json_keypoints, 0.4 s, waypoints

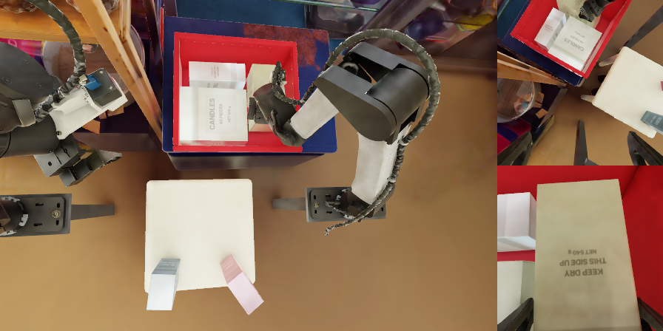R 301 -208 500, 60 -1 -80, -3 -100 -1, 91. L 128 151 812, 25 -42 -87, -87 -50 0, 93. Camera 10 -2 1257, 14 -18 -97, -3 -98 18
{"right": {"points": [228.8, -206.1, 596.2, 302.9, -152.0, 500.9, 299.0, -263.2, 499.7]}, "left": {"points": [98.7, 201.7, 916.4, 79.2, 122.5, 811.7, 177.3, 179.1, 811.9]}}

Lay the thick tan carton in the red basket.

{"right": {"points": [225.1, -206.8, 587.3, 296.3, -152.3, 489.5, 292.9, -265.5, 489.5]}, "left": {"points": [98.9, 202.2, 916.1, 79.2, 122.9, 811.5, 177.1, 179.8, 811.3]}}
